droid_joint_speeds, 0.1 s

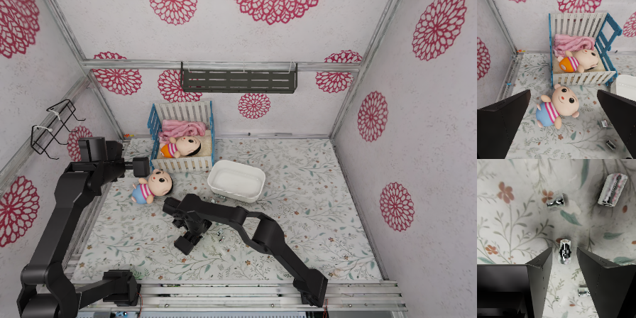R joints 63 130 104 -64 0 8, 195 84 18, 0 -1 -100, 83 -56 0, 31. L joints 0 69 75 -45 1 0, 348 303 288, 77 -1 -63, -1 -100 1, 86. Camera -126 -65 881, 63 0 -77, -1 -100 0

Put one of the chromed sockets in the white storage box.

[-0.01, 0.03, -0.01, 0.03, 0.00, -0.01, 0.66, 0.00, 0.00, 0.00, 0.00, 0.00, 0.00, 0.00]
